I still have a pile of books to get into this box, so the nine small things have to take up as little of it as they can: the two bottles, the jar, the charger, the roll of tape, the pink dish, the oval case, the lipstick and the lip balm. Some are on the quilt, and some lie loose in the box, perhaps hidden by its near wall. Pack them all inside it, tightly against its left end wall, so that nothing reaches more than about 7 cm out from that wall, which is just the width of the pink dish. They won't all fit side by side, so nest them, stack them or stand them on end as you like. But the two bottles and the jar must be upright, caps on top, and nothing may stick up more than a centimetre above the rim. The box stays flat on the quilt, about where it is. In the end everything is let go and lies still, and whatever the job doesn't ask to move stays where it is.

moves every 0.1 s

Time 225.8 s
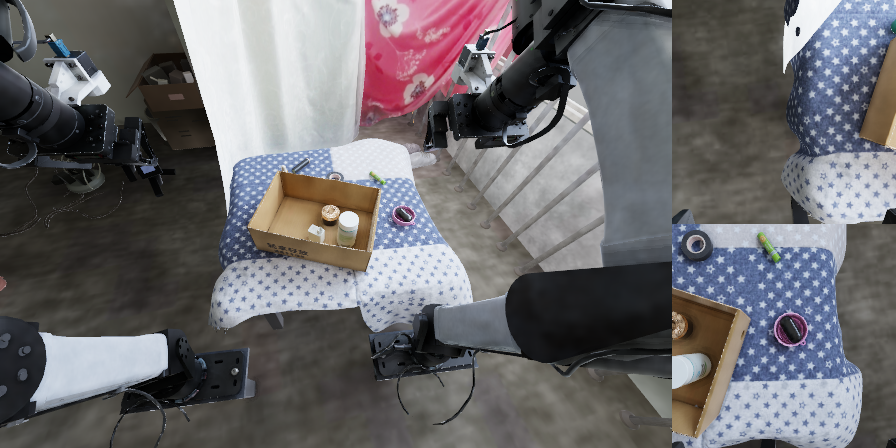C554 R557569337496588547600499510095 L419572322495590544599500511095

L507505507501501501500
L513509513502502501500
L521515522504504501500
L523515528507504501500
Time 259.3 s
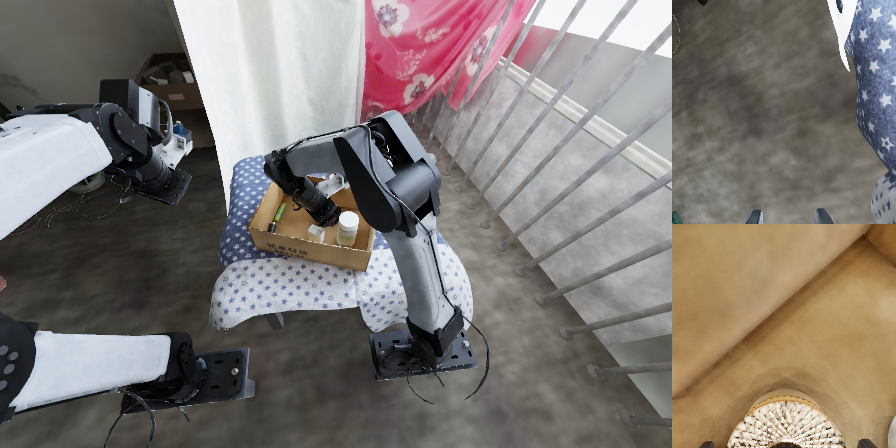C554 R503639353541586529559499419067 L415604335468586540591540486027

hold
R499500499500500500469
R499500499500500500469
R499500499500500500484
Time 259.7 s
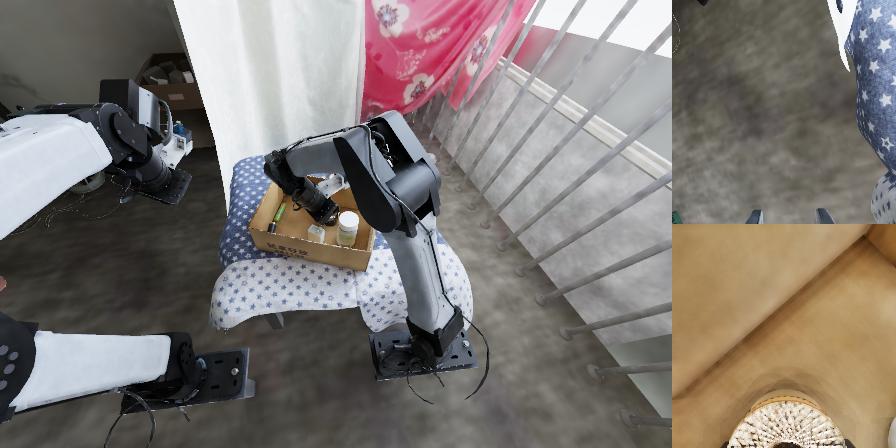C554 R503640353541586529559499419049 L415604335468586540591540486027

R500500499500500500489
R500500499500500500489
R500500499500500500489
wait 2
R496495500501499501490
R493490501502499502490
R490484501502496502490
R488478500502493502490
R483477498501485501490
R477477497501478502490
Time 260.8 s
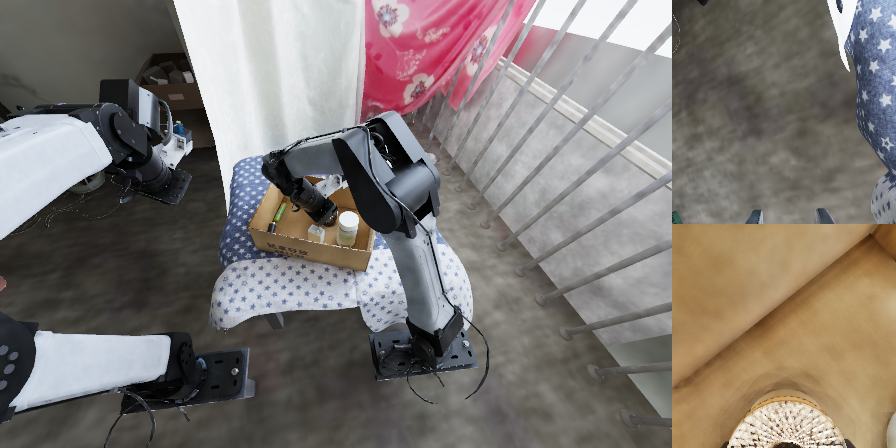C554 R502639352540586531564497423049 L415604335468586540591540486027

R475477498502473503490
R474478501503472504490
R473479505504471505490
R472479508504470505490
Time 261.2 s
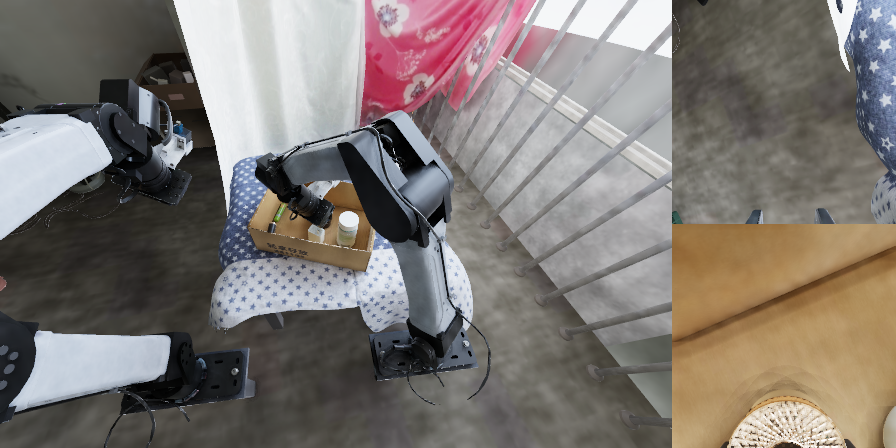C554 R498638350533587537580495440049 L415604335468586540591540486027

R471479508504470505490
R470478508505469506490
R470478508505469506490
R470478507506469506490
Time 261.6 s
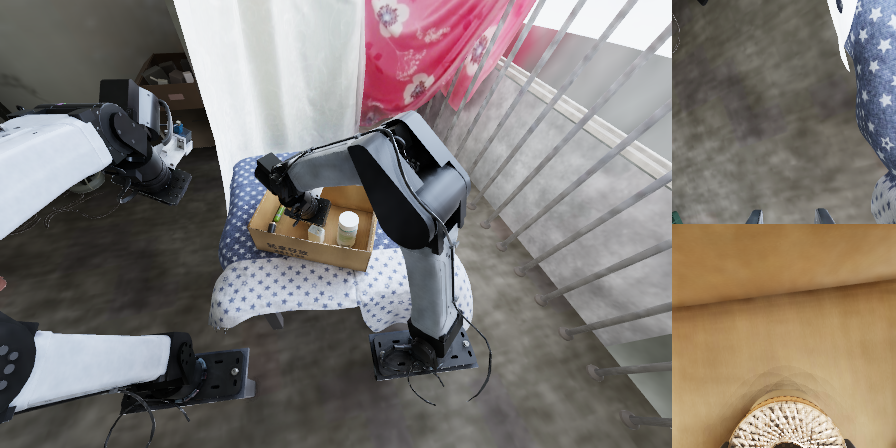C554 R494638349520588542594494468049 L415604335468586540591540486027

R469477509506469506490
R469477509506469507490
R468477510506469507490
R468476510506470508490
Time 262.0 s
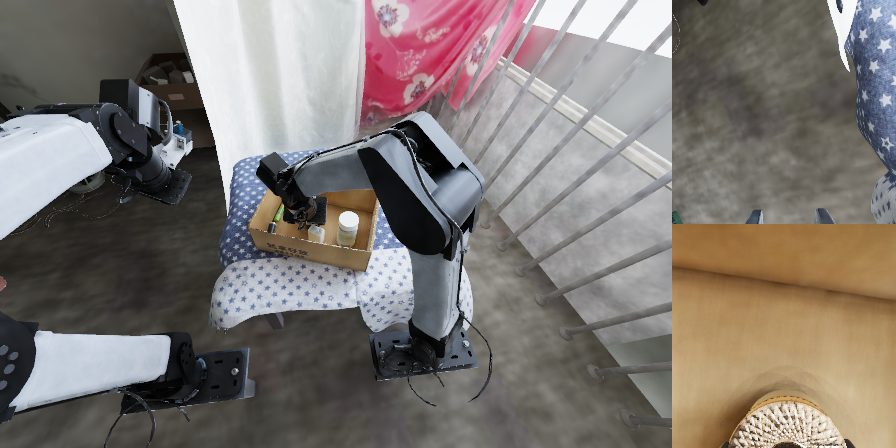C554 R491638349509589544599494492049 L415604335468586540591540486027

R468477510506470508490
R467477509506469508490
R464479507506469508490
R463480507506468508490
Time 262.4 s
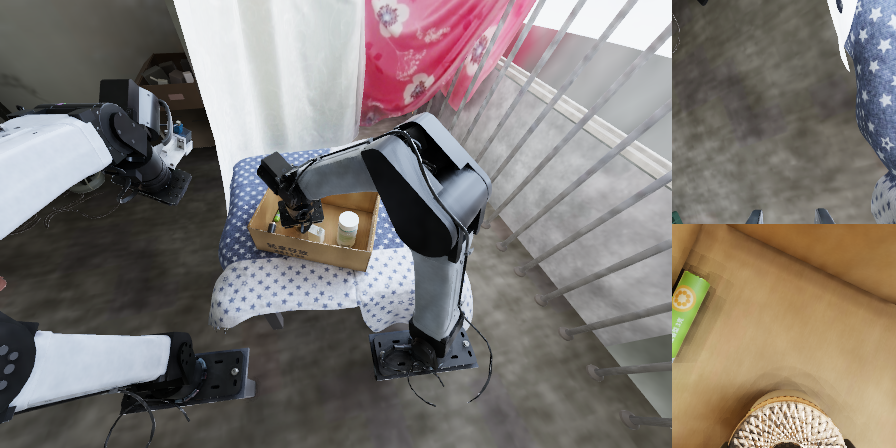C554 R484639348494590543597495524049 L415604335468586540591540486027

R464483508506474508490
R467485509507480508490
R470488510507486508490
R474491510506489508490
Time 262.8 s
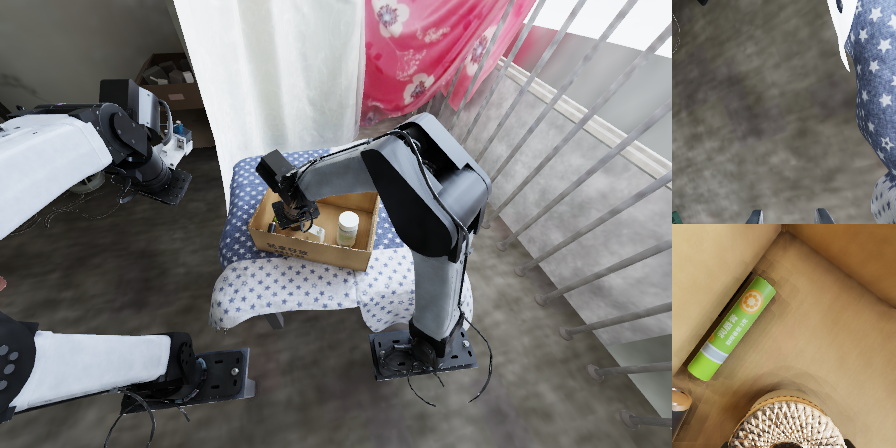C554 R479638348484589542591497540049 L415604335468586540591540486027

R478493509505492507490
R480495509504495506490
R481496509504497505490
R481497510503497505490
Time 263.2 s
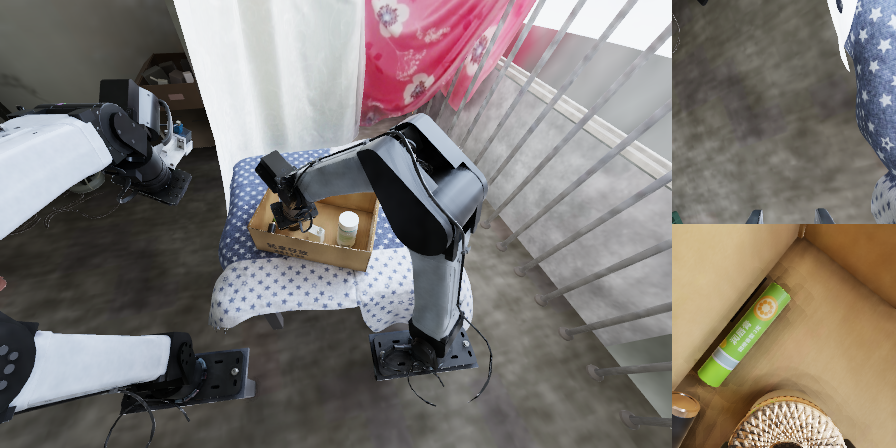C554 R478639349483589542590497543049 L415604335468586540591540486027

R480499510503498505490
R481499510503498505490
R482499508503498505490
R484499507502498505490
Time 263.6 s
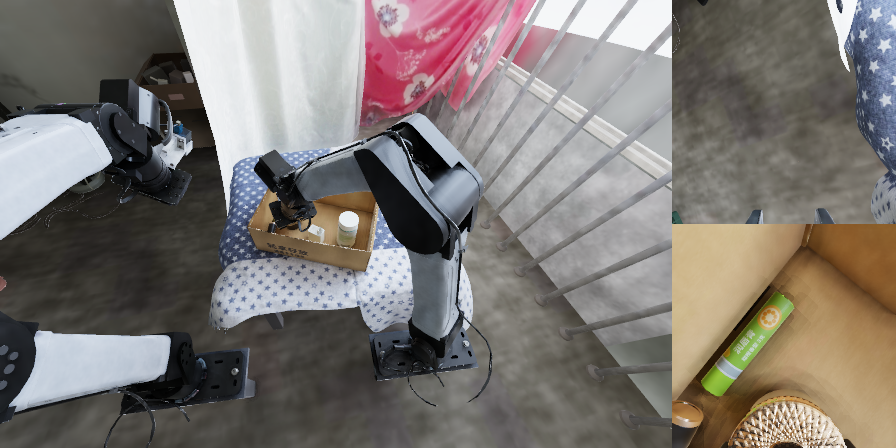C554 R477639350482589543590497544049 L415604335468586540591540486027

R484499507502498505490
R484499507502498505490
R484499507502498505490
R484499507502498505490
R484499507502498505490
R488498505502498504490
R492497504502498504490
R494497503501498503490
R495497503501498503490
R491497503502498504490
R488497504502497504490
R485497505502498505490
R483497506502498505490
R484497506502498505490
R484497506502498505490
R484497506502498505490
R484497506502498505490
R484497506502498505490
R484497506502498505490
R484497506502498505490
R484497506502498505490
R492494504502498505490
R499491502502498504490
R501491502502498504490
R497489501502497504490
R495486501501497504490
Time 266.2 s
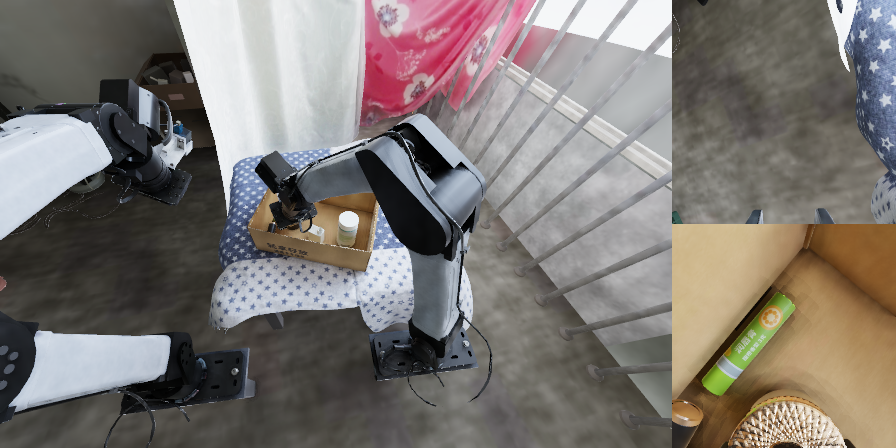C554 R477639350481588544589497545049 L415604335468586540591540486027

R492487502501498504490
R488488503501499504490
R488488504501499504490
R486489505502499504490
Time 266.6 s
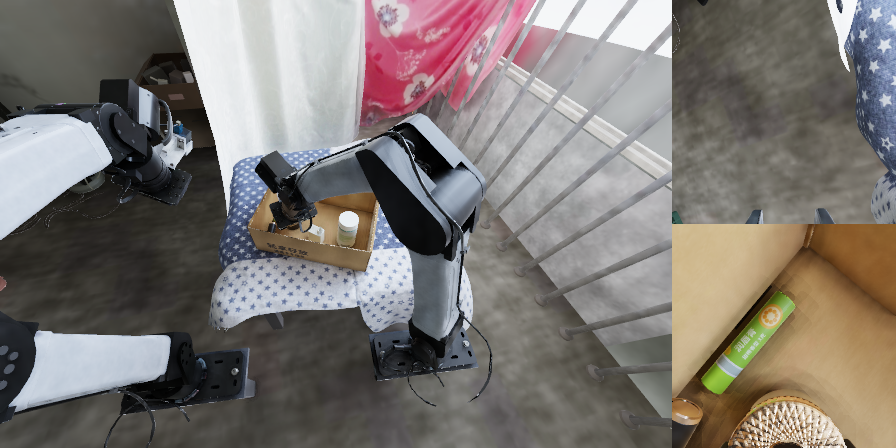C554 R477639350481588543589497545049 L415604335468586540591540486027

R485491508502500505490
R484491509503500505490
R484494508502499505490
R484497507502499505490
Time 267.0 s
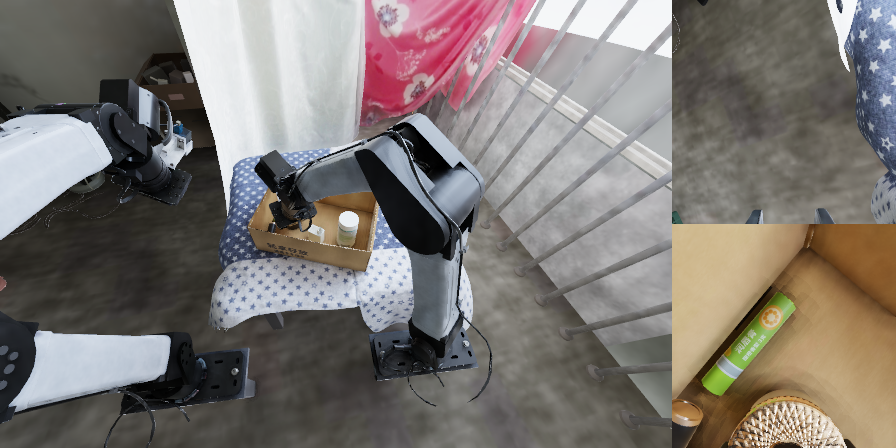C554 R477639350482588543589497545049 L415604335468586540591540486027

R484497506501499505490
R484497506502499505490
R485497506502499505490
R485497506502499505490
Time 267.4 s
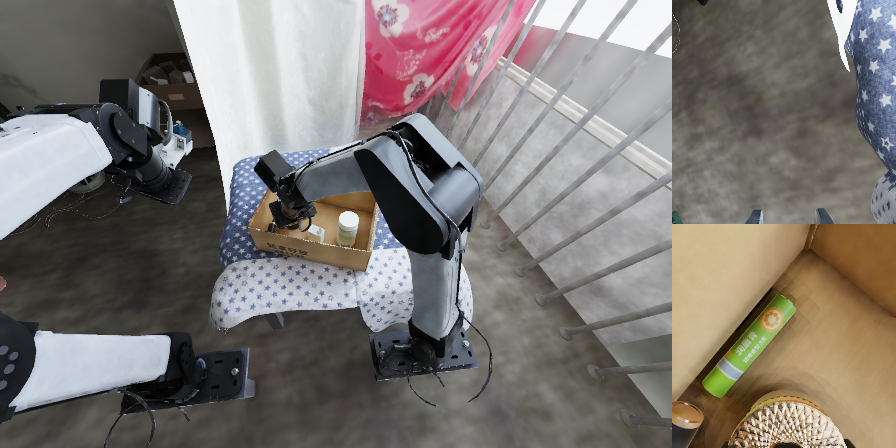C554 R477639350482588543589497545049 L415604335468586540591540486027

R485497506501499505490
R485497506502499505490
R486497505501499505490
R490497503501499504490
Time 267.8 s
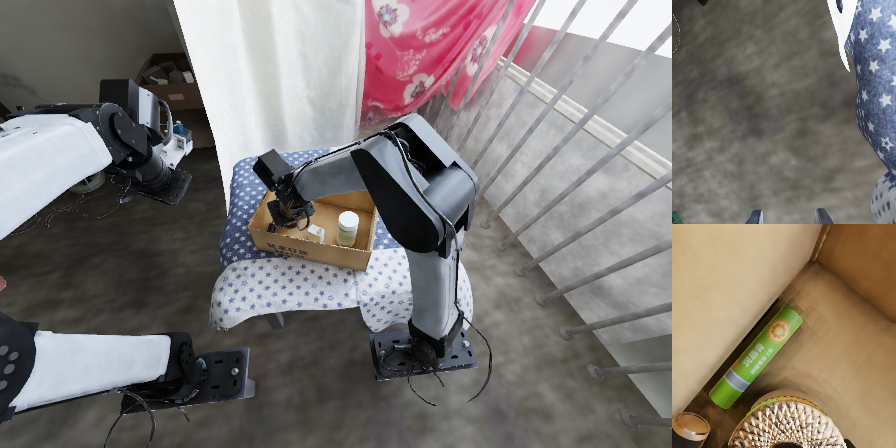C554 R475639351481588544589497545049 L415604335468586540591540486027

R491497502501500503490
R492497502501500503490
R494492501501500503490
R498486500
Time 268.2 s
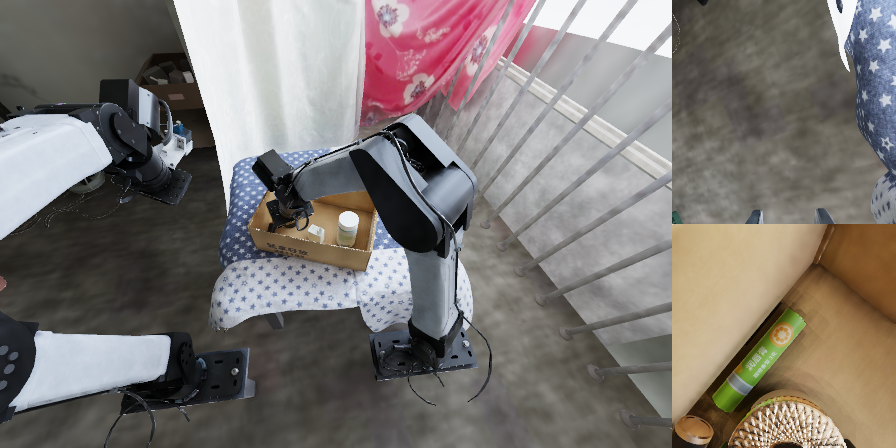C554 R474639351480588544589498545049 L415604335468586540591540486027

R497487501
R494487501
R494487501
R495488502
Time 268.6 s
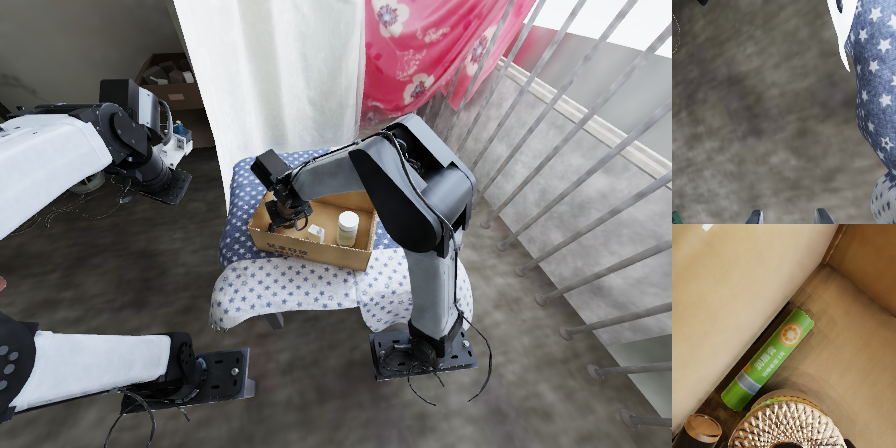C554 R473639350479588543589499546049 L415604335468586540591540486027

R497488503
R499488503
R498488504
R499488504
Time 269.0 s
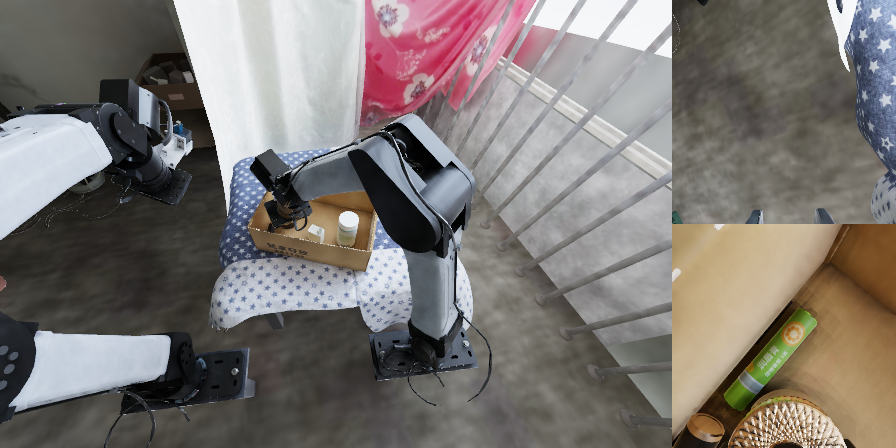C554 R473639350479588543589499546049 L415604335468586540591540486027

R499488503
R499490503
R500491502
R500491502
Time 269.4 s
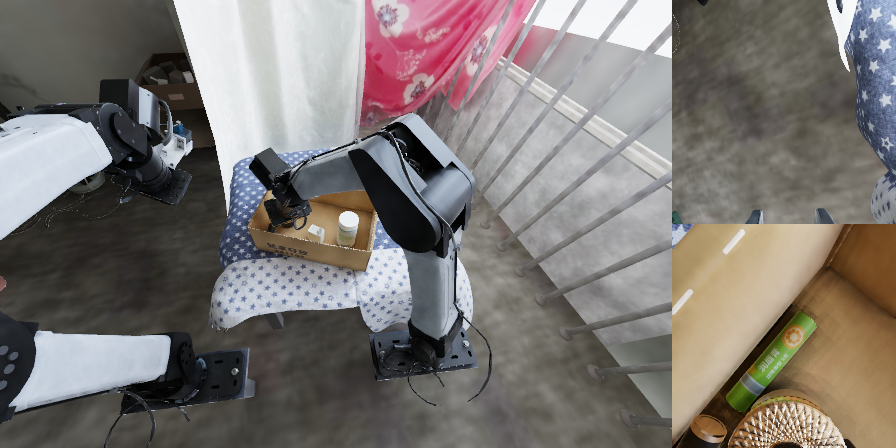C554 R473639351479588543589499545049 L415604335468586540591540486027

R500491502
R500492502
R500493502
R500496502
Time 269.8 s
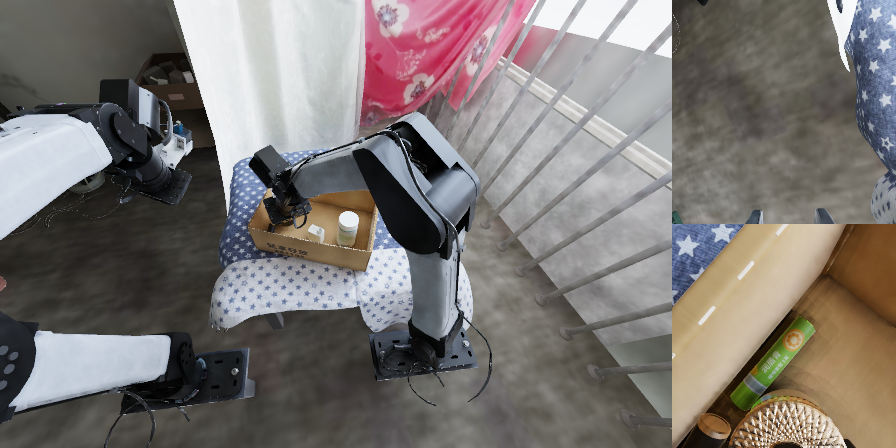C554 R473637351478587543589500545049 L415604335468586540591540486027

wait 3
R502505500
R503509499499500499490
R503512499
R504515498
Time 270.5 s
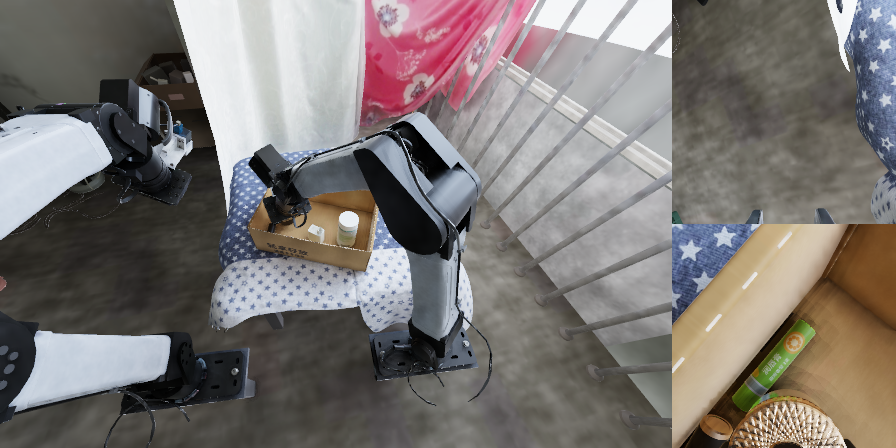C554 R472636351478587544589500545049 L415604335468586540591540486027

R504517497498500498490
R503515497498499498490
R501512498499499499490
R501512498
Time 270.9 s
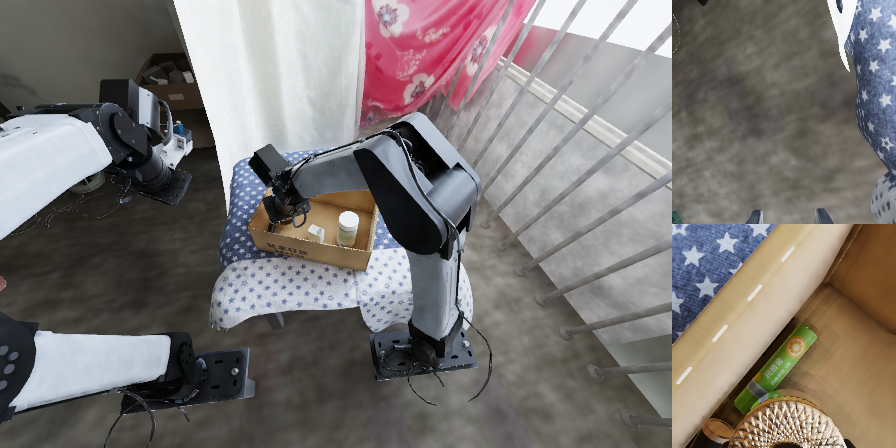C554 R472636352477586545589500545049 L415604335468586540591540486027

R501513497
R502513497
R503514497
R503514496498499498490
R503514496498499498490
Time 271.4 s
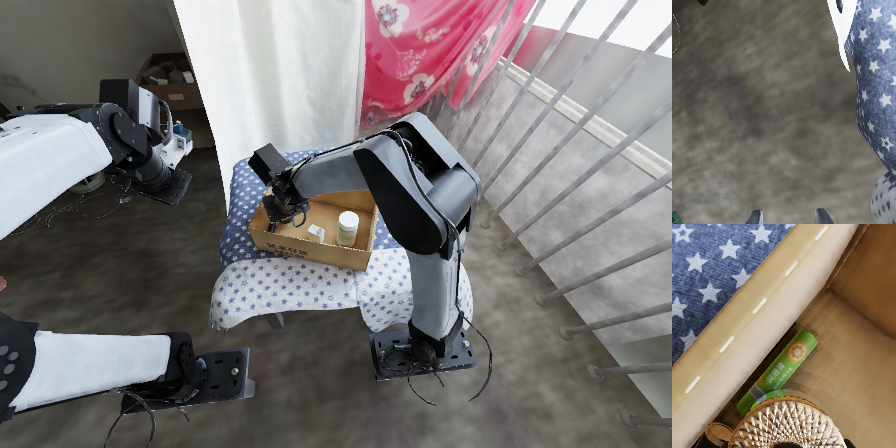C554 R471636352476586545589501545049 L415604335468586540591540486027

R503514496498499498490
R503513496498500497490
R502510497
R503510497
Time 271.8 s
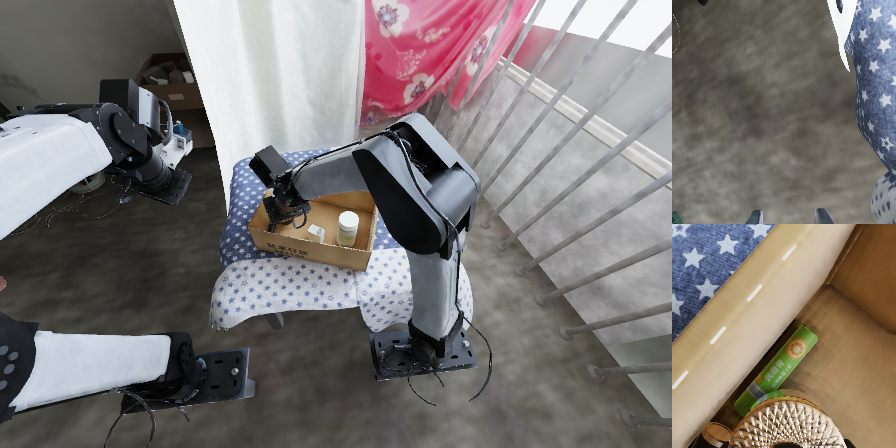C554 R472636352476586545589501545049 L415604335468586540591540486027

R504510498
R503509498
R504505497498500498490
R504501496498500498490
R505499496498500498490
R506497495498500498490
R507497495498500498490
R507498494498500498490
R507501494498500498490
R507503494498500498490
R507505494498500498490
R506507494498500498490
R506507494498500498490
R505507495497500498490
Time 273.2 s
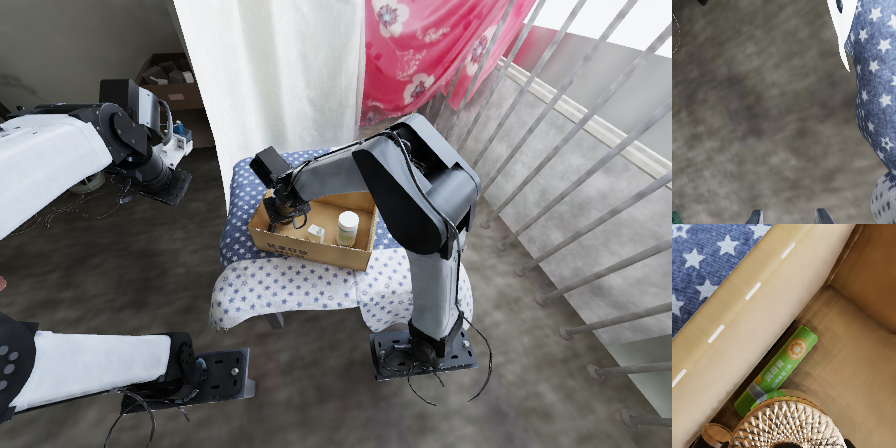C554 R472637352476586546589501545049 L415604335468586540591540486027

R504508495497500497490
R502508495497500497490
R502508495497500497490
R503508496497500497490
R504508496497500497490
R504508496497500497490
R503508496497500497490
R504508496497500497490
R503507496497500497490
R503508496497500497490
R505500496497499497490
R508492496497499497490
R508492495497500497490
R508493494497500498490
